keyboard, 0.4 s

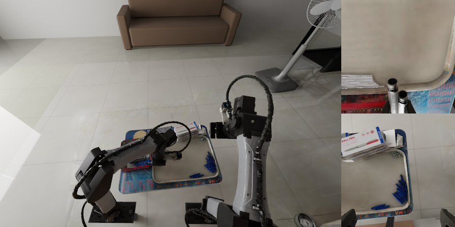R 230 512 325, 0 88 48, 100 0 0, 93. L -54 739 276, 0 100 0, 3 0 -100, 17. Camera 824, 0 76 64, 100 -1 0

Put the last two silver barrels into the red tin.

L> a56 r3 w14 q4 x3
